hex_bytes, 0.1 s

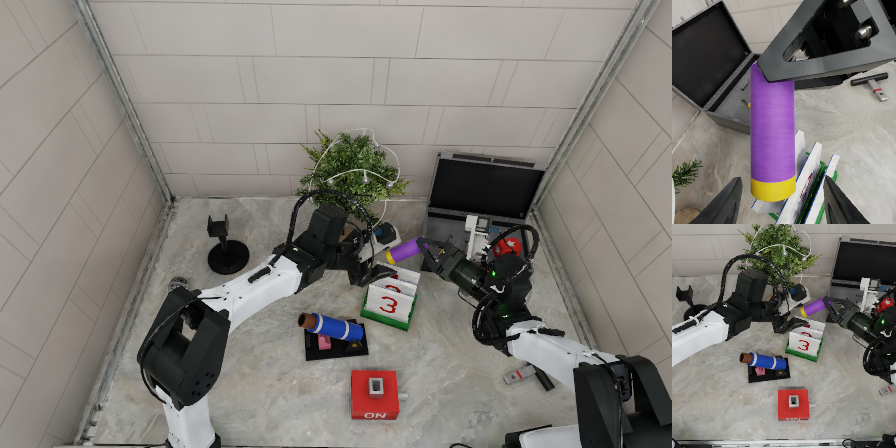R 195 662 508, -68 0 73, -46 -78 -43, 32. L 119 703 493, 86 44 26, 20 17 -96, 60. Camera 922, 1 76 65, 100 -1 0

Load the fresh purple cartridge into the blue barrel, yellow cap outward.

800800800800800800D598057FA828805805803603
